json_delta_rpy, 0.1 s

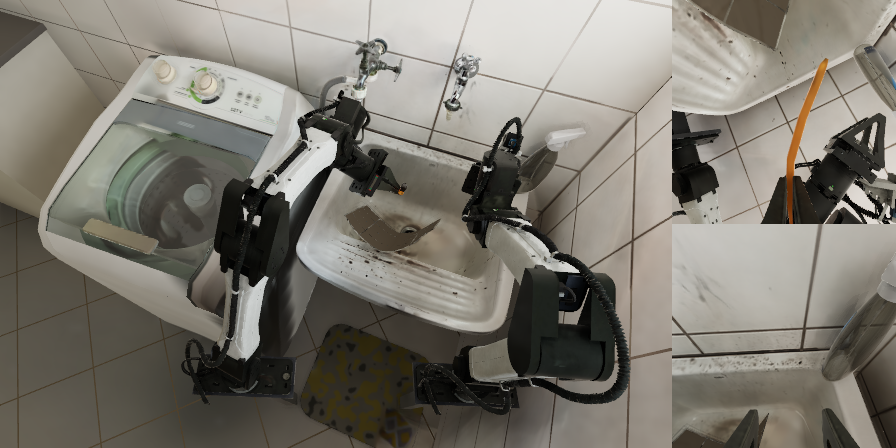R 435 -303 459, 82 -36 -44, -40 -92 1, 41. L 373 -83 461, -15 -80 -58, 79 -45 42, 4. Camera -82 22 1140, 47 3 -88, 4 -100 -1

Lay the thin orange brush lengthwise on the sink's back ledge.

{"right": {"position": {"x": -3.8, "y": 7.0, "z": -3.8}, "rotation": {"roll": -1.5, "pitch": -1.0, "yaw": 3.6}, "grip": 0.45}, "left": {"grip": 0.00}}
